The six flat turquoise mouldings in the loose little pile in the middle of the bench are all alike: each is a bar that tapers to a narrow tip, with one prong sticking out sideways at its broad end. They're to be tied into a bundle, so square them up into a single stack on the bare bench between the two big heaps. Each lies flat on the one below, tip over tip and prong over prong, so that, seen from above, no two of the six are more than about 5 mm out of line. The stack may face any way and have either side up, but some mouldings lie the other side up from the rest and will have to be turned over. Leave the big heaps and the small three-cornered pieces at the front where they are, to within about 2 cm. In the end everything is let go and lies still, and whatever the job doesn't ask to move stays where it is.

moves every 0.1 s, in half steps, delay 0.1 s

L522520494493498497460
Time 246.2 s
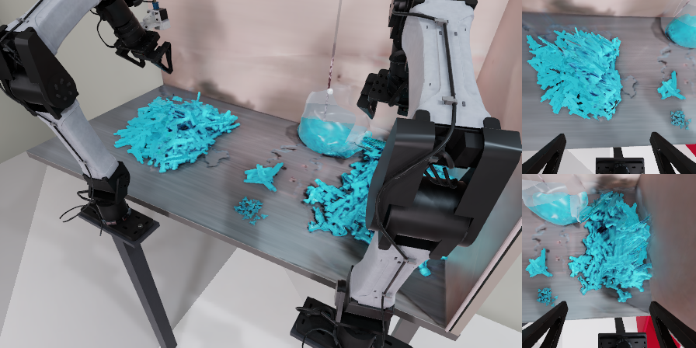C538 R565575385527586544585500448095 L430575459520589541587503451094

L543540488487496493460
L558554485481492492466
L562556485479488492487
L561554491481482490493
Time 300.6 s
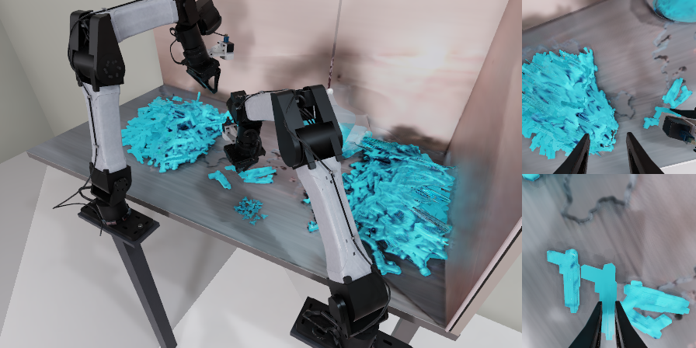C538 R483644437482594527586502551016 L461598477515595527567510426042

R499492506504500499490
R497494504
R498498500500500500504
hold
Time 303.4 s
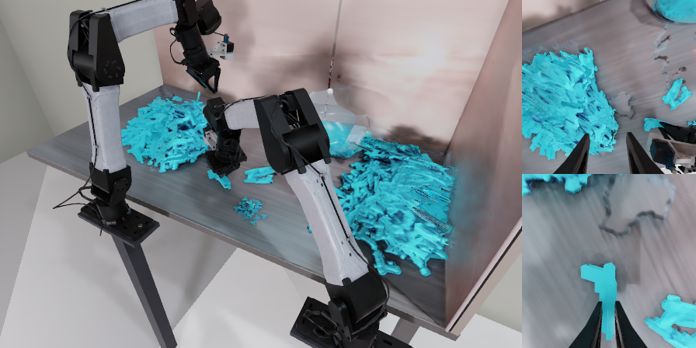C538 R471646433482593532585499552016 L461598478515595527567511426042

hold
hold
R500498500500500500490
hold
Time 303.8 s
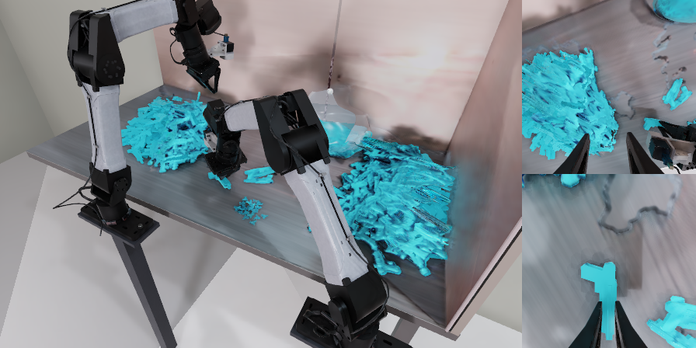C538 R471647433482593531585499552016 L461598478515595527567511426042

R500498500500500500519
R500498500500500500519
R500498500500500500515
hold
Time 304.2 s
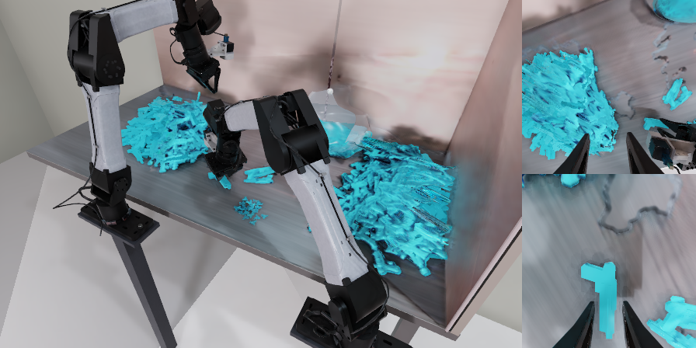C538 R471647433482593531585499552033 L461598478515595527567511426042

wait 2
R500484500
R500472500
R502448498
R502422500
R513408494504502503500
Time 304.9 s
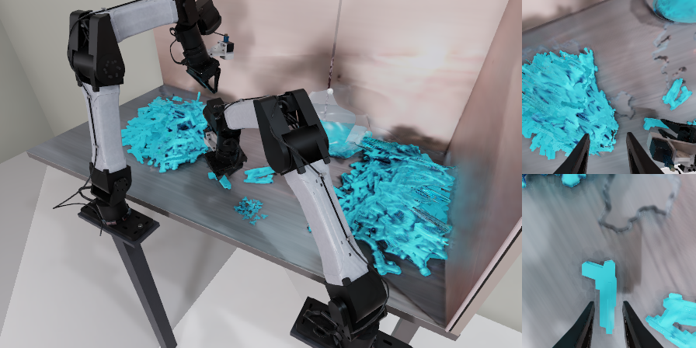C538 R471645433483594530585499552033 L461598478515595527567511426042

R525400486
R542396473504506503500
R553394467506508503500
R568412462506510503500
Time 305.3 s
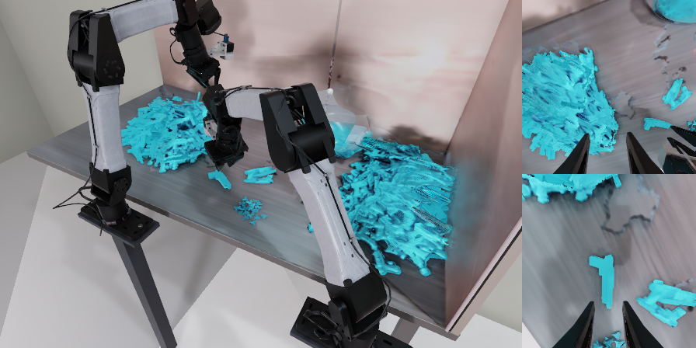C538 R473635431482593531585499552033 L461598478515595527567511426042

R572428463504512503500
R568446466504510503500 L517520485495506503500
R558454472506510503500 L534540470493512505500
R552460473506508503500 L544554460491516506500
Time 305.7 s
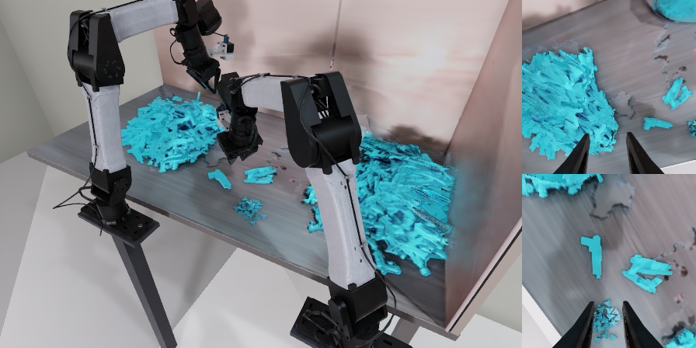C538 R483627425484593532588499548033 L462599477515595526566511426042

R556454474509510506500 L553560457490518508500
R562446473511512506500 L554558462491516506500
R566442472511512506500 L553562465491516506500
R566436472513514507500 L552572463488516510500
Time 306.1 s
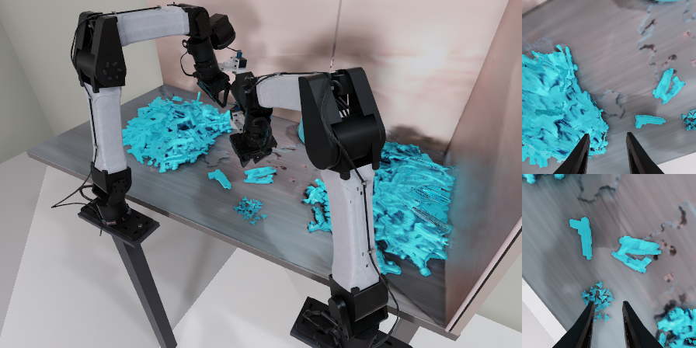C538 R492624419485593533590499543033 L469606469514597521557509419042

R567438468513514507500 L554580462488516512500
R568444466511514506500 L552580461487516514500
R570442465509516504500 L552580461487516514500
R570442463509516504500 L550580461487514514500
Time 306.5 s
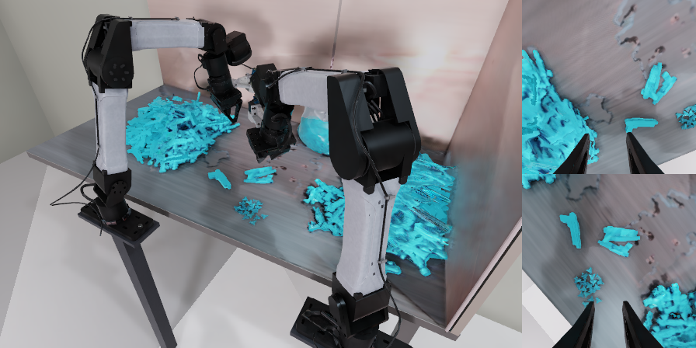C538 R502616414486591538593499536033 L478615462511598514548507413042

R569446458506516503500 L548580460489514514500
R574448453506516503500 L549580458489514514500
R575448451504518503500 L549580458489514514500
R573450449504518503500 L547580458489514516500
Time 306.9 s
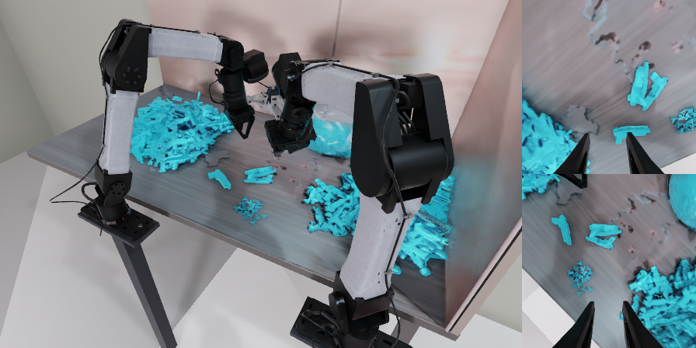C538 R513608409488590543596499528033 L486625455507599509540505408042

R571450448502518502500 L547578458491514517500
R571452446502520500500 L549574458491514515500
R571456446502520500500 L552568463493514513500
R570454444502522500500 L537546479496508509500
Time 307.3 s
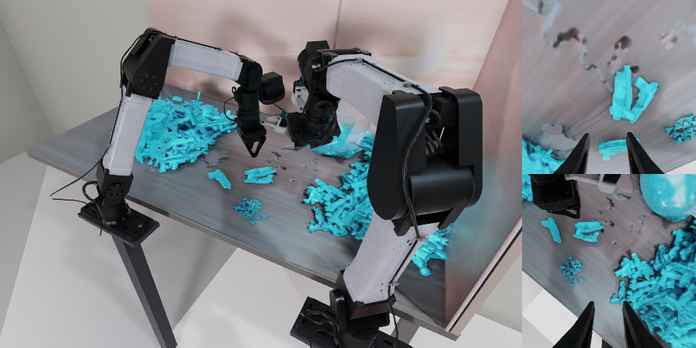C538 R525601403492588546598499518033 L493636447500600504531503405042

R570454444502524502500 L520530492497504507500
R565458447502522502500 L504516499
R546466460502516502500 L499510504
R537466466502514500500 L498514502499498506500
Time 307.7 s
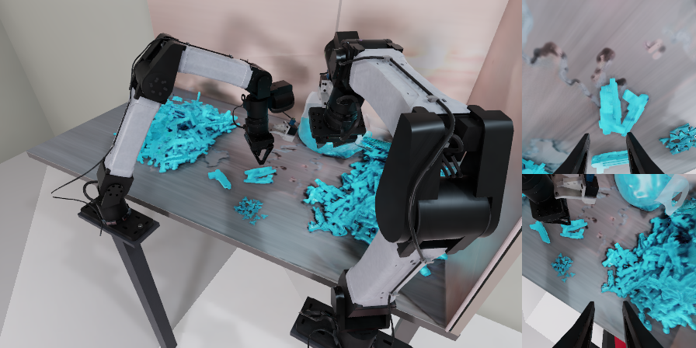C538 R535595396498588548600499505033 L498639444500600503527503404042

R532464471504512501500 L498514502499498506500
R534462474506514501500 L496514501497498506500
R531460475508512502500 L496510499
R525464478508510502500 L494504499
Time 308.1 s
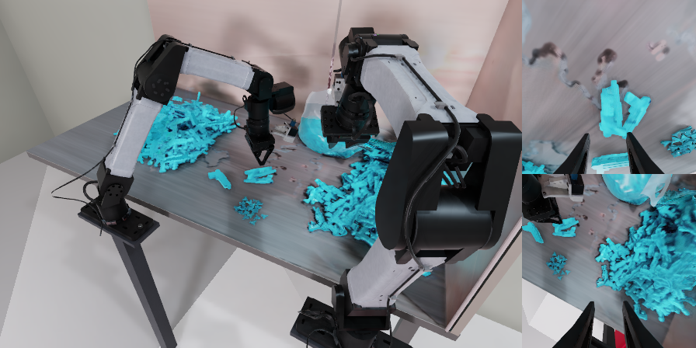C538 R541593393501588547600500499033 L498641445498600503528503404042

R520466481506508501500 L496500499
R517470485506508501500
R517470485506506501500
R517470485506506499500
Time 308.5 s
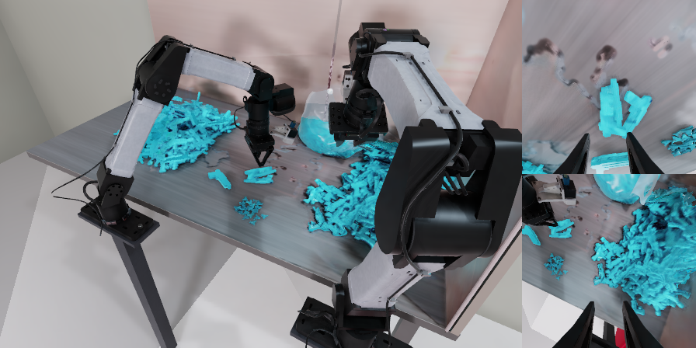C538 R544591391503588547600500494033 L498641445497600502528503404042

R515470485508506500500
R510472488508504500500
R508476491508502500500
R505478493506502501500
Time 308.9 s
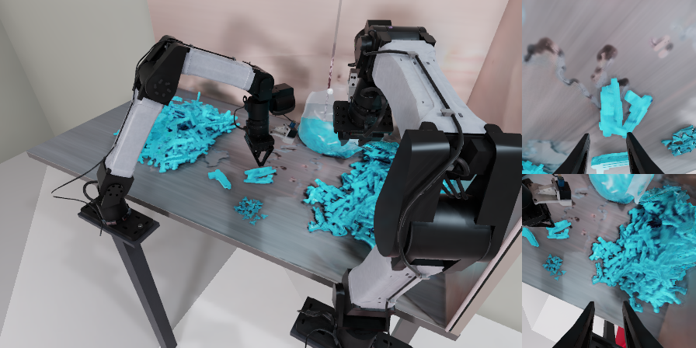C538 R545589390504588548600500492033 L497641445497600502528503404042

R503480494
R503480494506500499500
R503480496506500499500
R503482496
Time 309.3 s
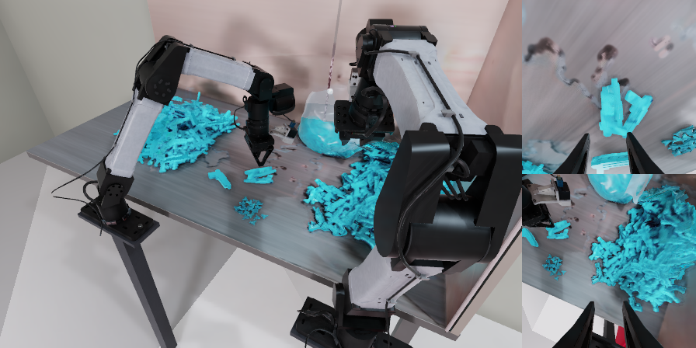C538 R546589389504588548600500491033 L497641445497600502528503404042

R500486498
R500494498
hold
hold
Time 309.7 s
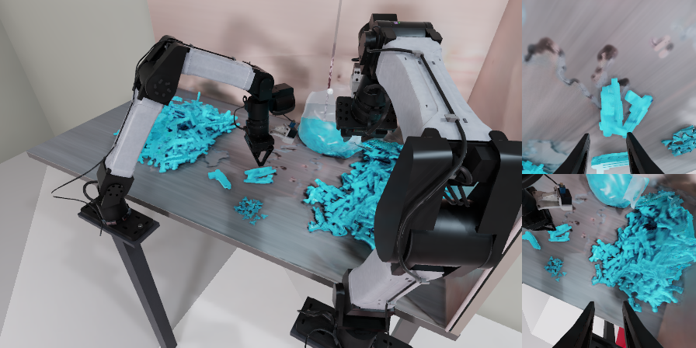C538 R546587389505587550600500491033 L497641445497600502528503404042

hold
L500514502
L500524502
L500534502498500500500
L498534500
L494536499
L494536497495500503500
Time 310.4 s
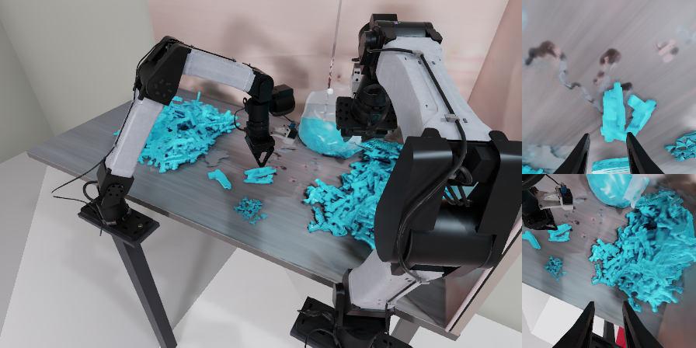C538 R546587389505587550600500491033 L498643446498600503529503404042

L495536495
L495538495
L495538495
L493536495496498501500
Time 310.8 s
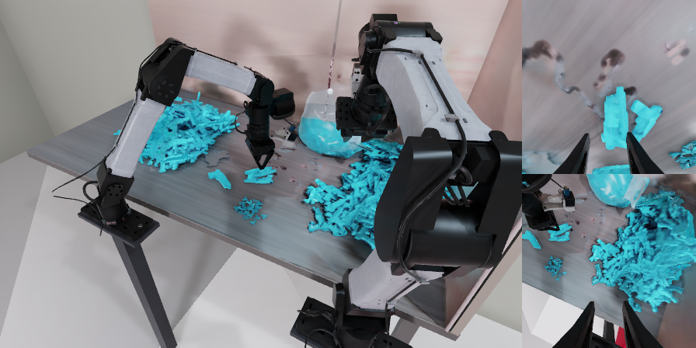C538 R546587389505587550600500491033 L498646446498600503529503404042

L495530495
L493524493
L498520491
L496518491
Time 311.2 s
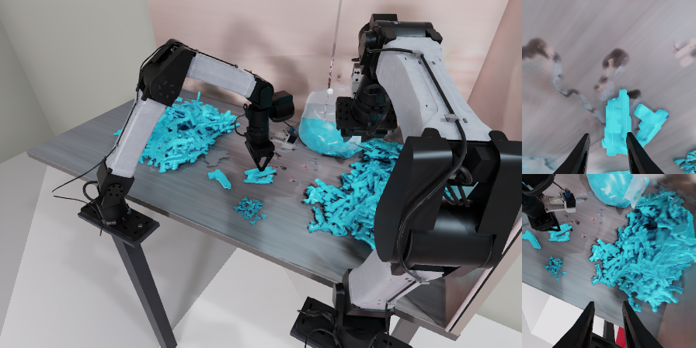C538 R546587389505587550600500491033 L498647447498600503530503405042

L494518491
L494518491
L494516491
L497510493
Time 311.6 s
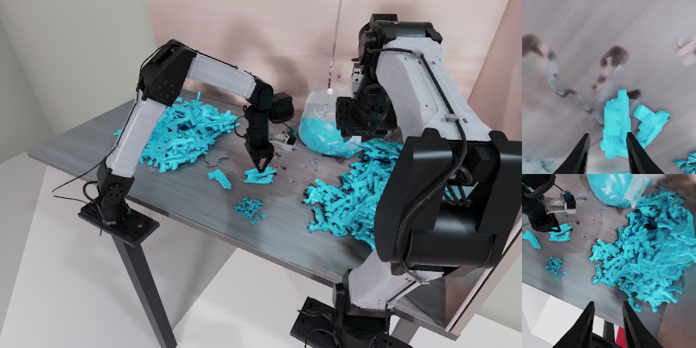C538 R546587389505587550600500491033 L497649446497600501530502405042

L500504498
hold
hold
hold
L500500500500502502467
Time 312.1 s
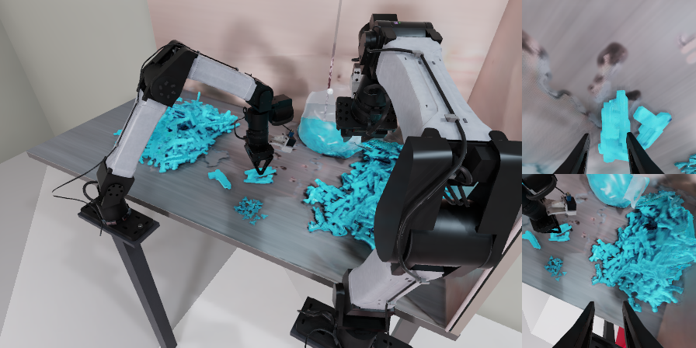C538 R546587389505587550600500491033 L497650446497600501530502405042

L500500500500502500467
L500498500500502500482
L500498500500502500494
L500498500500502500494
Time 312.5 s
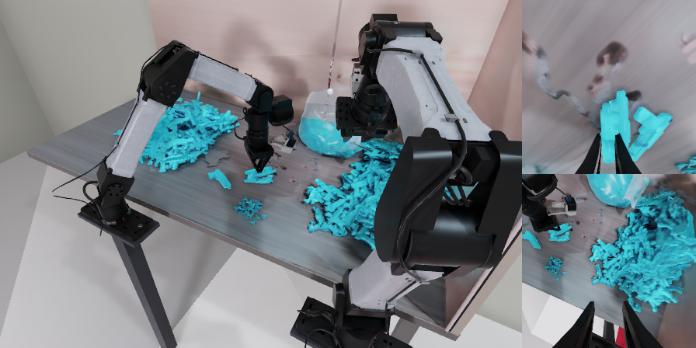C538 R546587389505587550600500491033 L497650445497600501530501405016

L500496500500500500494
L500486500
L500478500
L498458500500504500490
L500440500500508498490
L500446500500510498504
L498454500500508498500
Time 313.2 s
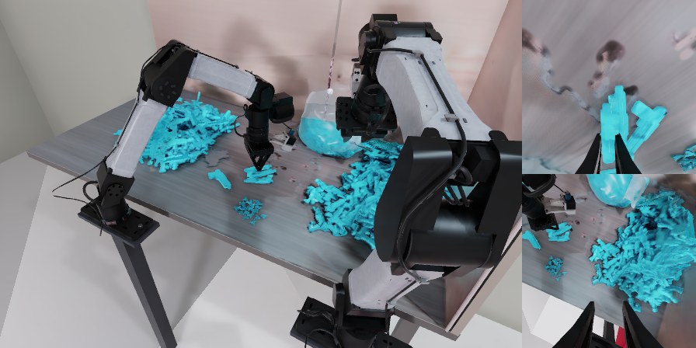C538 R546587389505587550600500491033 L497647445496600500528501404016

L489456496503522496500
L485452493503534496490
L481452492503546494490
L475458491503554494504
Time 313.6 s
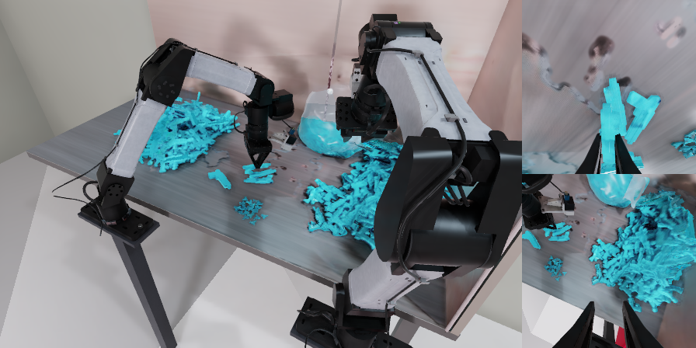C538 R546587389505587550600500491033 L496645445495600500518500402015

L470468488501558494500
L471476490501560494500
L477476494503560493500
L483474495504560491500
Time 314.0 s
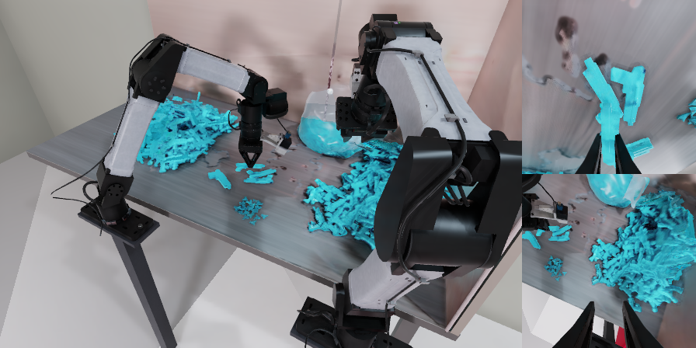C538 R546587389505587550600500491033 L491643442494600499492499400016

L483474493504562491500
L483474495504562491500
L481476494504562491500
L481478494504562491500
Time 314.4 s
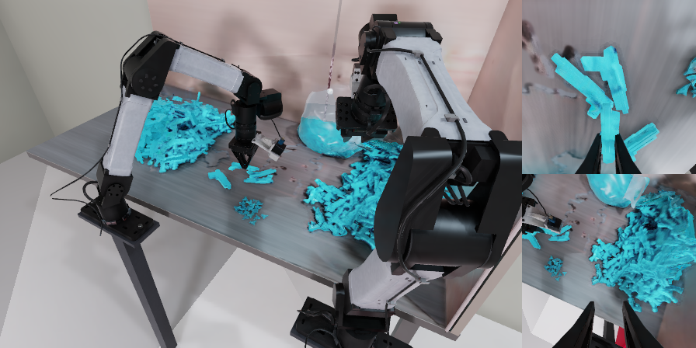C538 R546587389505587550600500491033 L487643440495600500461498408016

L481478494504562491500
L483478495504562491500
L483478495504560491500
L484478497504554491500
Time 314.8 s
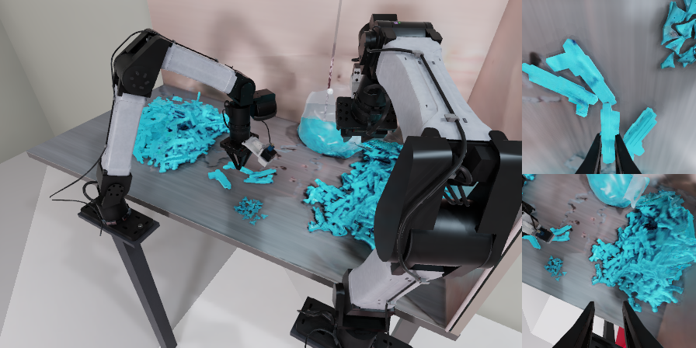C538 R546587389505587550600500491033 L483643438496600500439498421016

L488478498503544493500
L490484498503540493500
L490488498503536493500
L487492495503536493500
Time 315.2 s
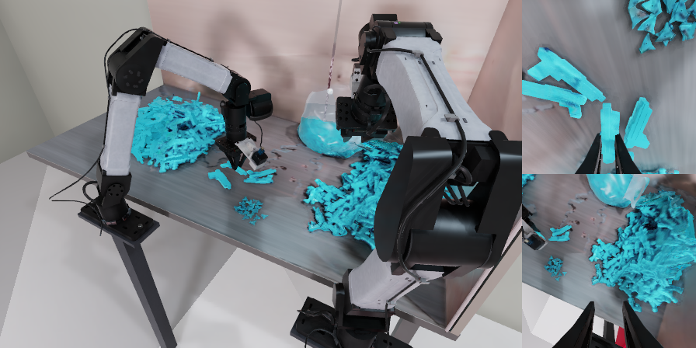C538 R546587389505587550600500491033 L481643437497600501423498436016

L490490498503532493500
L496486499503522493500
L502484502503512493500
L502482502503506493500
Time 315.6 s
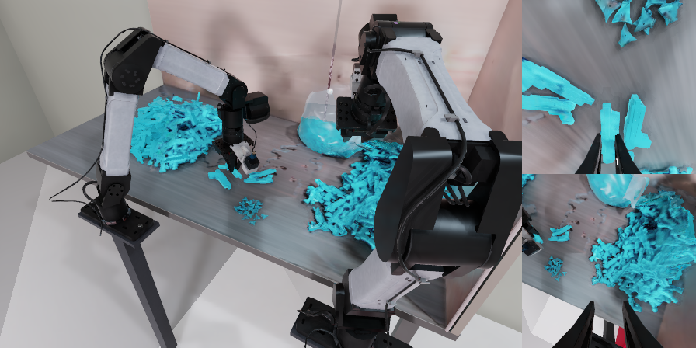C538 R546587389505587550600500491033 L479644437497600501415498447016

L500482502503504494500
L500482502503502494500
L498482500503502494500
L498484500
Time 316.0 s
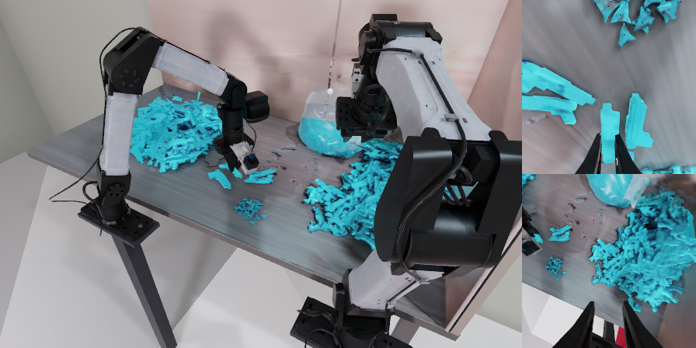C538 R546587389505587550600500491033 L479643437498600501414499449016

L500490500
hold
hold
hold
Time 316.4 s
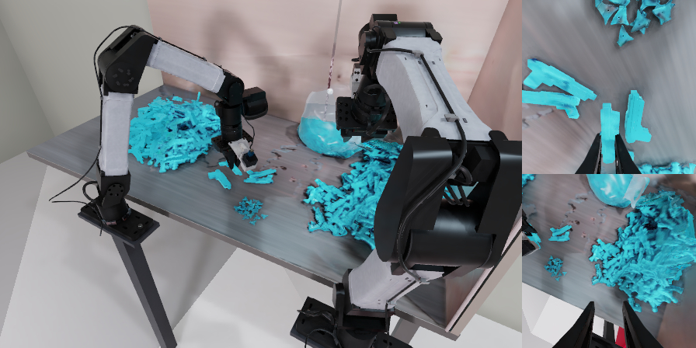C538 R546587389505587550600500491033 L479641437500600502414502449016

L481494494
L466484487500498502500
L466484487
L470490488
L468506488499500504500
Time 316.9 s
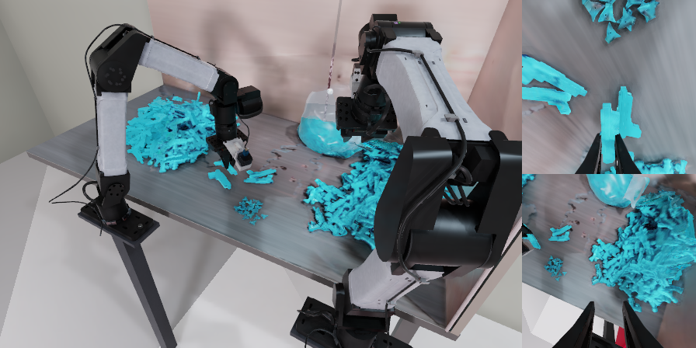C538 R546587389505587550600500491033 L476640436501600503414502449016

L470514488
L483516495
L494514501
L496510501
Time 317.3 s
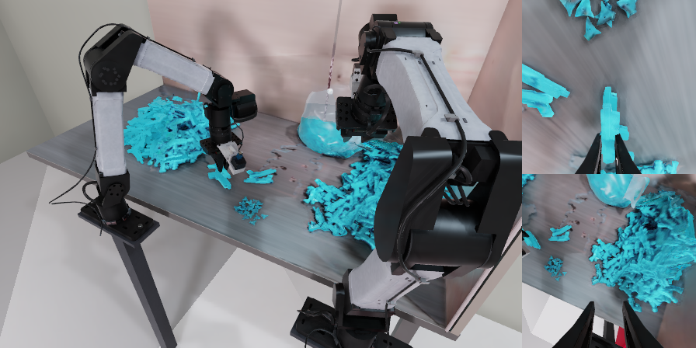C538 R546587389505587550600500491034 L471642434498600501414499449016

L498510502
L501512504
L501512504
L501514504
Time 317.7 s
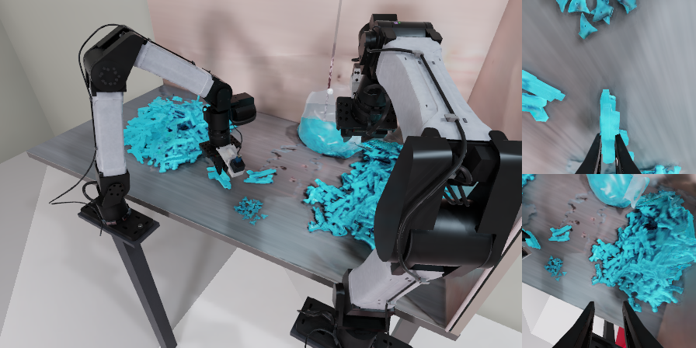C538 R546587389505587550600500491034 L471644434498600501414499449016

L500518502
L500518502
L500514502
L500510502
